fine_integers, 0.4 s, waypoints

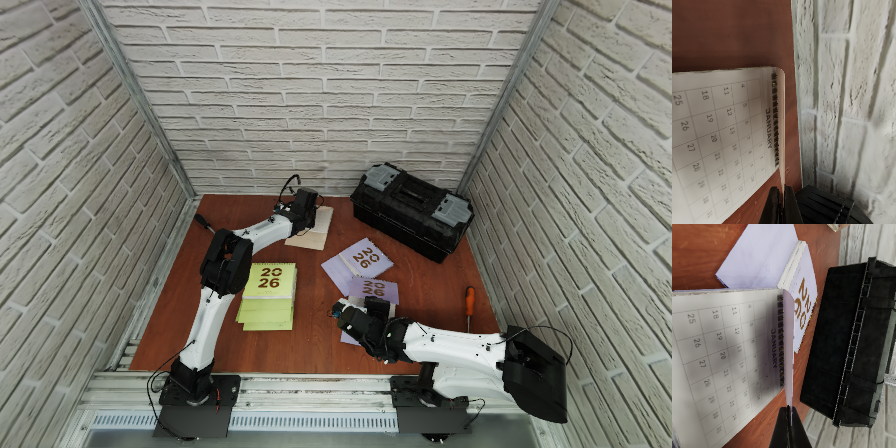R 218 -166 103, 84 -9 -53, 53 -10 84, 2. L 589 47 89, 80 -7 -60, 59 -10 80, 2. Camera -130 -50 876, 63 0 -77, 0 -100 1
21827,-16633,10260,17156,14824,8544,183,58866,4740,8852,17610,15454,8190,192

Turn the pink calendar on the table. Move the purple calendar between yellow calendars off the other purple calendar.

20816,-16005,8934,17486,15810,8433,0,58832,5465,8860,17662,15703,8293,0
